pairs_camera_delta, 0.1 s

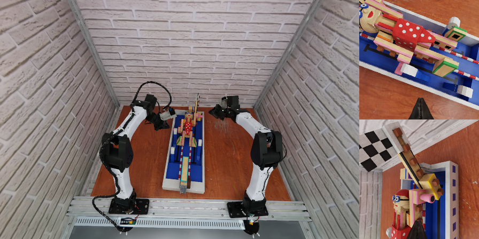R 202 -49 962, -58 -7 81, 69 49 54, 0. L -71 46 867, 60 44 67, 26 68 -69, 0. Camera 890, 1 -63 -78

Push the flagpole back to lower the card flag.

R: position x=-26 y=-31 z=+16 rotation rx=+0.7 ry=-5.6 rz=+5.0 | L: position x=+24 y=+9 z=+0 rotation rx=-2.1 ry=+9.1 rz=+6.7
